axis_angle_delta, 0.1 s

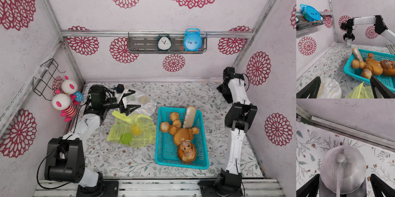R 527 -479 92, 18 -37 -91, -95 -32 -6, 89. L 363 120 280, 31 -94 -11, -95 -31 -6, 91. Camera -127 61 885, 63 -1 -78, -1 -100 0

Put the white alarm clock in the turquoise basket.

right position: 0.1 0.1 0.2; rotation: -0.63 -0.78 0.04 0.5; gripper: 8.9
left position: 0.0 0.0 0.0; rotation: 0.27 0.01 0.96 0.1; gripper: 9.2
